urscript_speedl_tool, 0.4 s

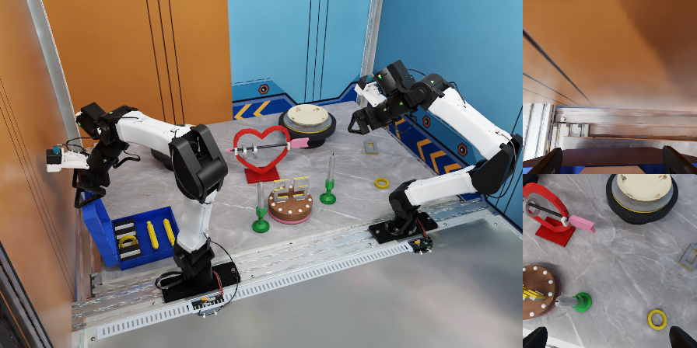R 294 654 1103, -39 72 57, 83 1 56, 94. L -457 704 852, -62 76 -22, -35 -2 93, 80. Camera 920, 0 60 80, 100 0 0

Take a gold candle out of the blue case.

speedl(in_tool([0.000, 0.000, 0.000, 0.00, 0.00, 0.00]), a=5) # right
rq_move(0) # right
speedl(in_tool([-0.001, -0.001, 0.002, 0.00, 0.00, 0.00]), a=5) # left
rq_move(39) # left
